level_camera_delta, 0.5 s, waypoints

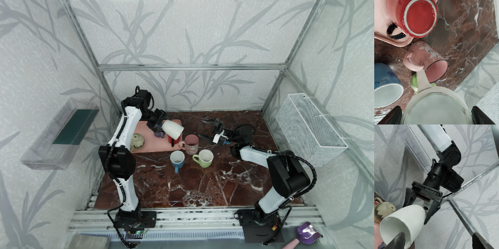R 69 570 454, -96 -24 13, 27 -82 51, 65. L -116 644 536, 58 79 19, 54 -55 63, 69. Camera 889, 0 77 64, 100 0 0

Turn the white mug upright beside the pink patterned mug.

R502498501501499500501 L556455461490501466459
